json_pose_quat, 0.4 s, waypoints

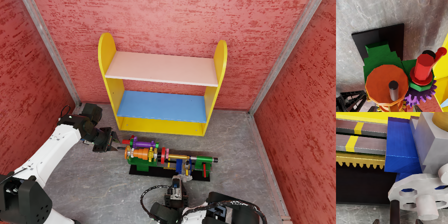R 228 -94 46, 93 -10 -36, -5 -99 14, 34. L 330 192 194, 19 -44 -88, 97 -7 24, 35. Camera -60 -33 882, 66 0 -75, 4 -100 3
{"right": {"position": [0.228, -0.094, 0.046], "rotation": [0.073, 0.823, 0.020, 0.563], "gripper": 0.034}, "left": {"position": [0.330, 0.192, 0.194], "rotation": [0.234, 0.727, 0.641, -0.077], "gripper": 0.035}}

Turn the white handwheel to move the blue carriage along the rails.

{"right": {"position": [0.227, -0.093, 0.043], "rotation": [0.069, 0.827, 0.025, 0.557], "gripper": 0.030}, "left": {"position": [0.331, 0.192, 0.194], "rotation": [0.236, 0.726, 0.642, -0.077]}}
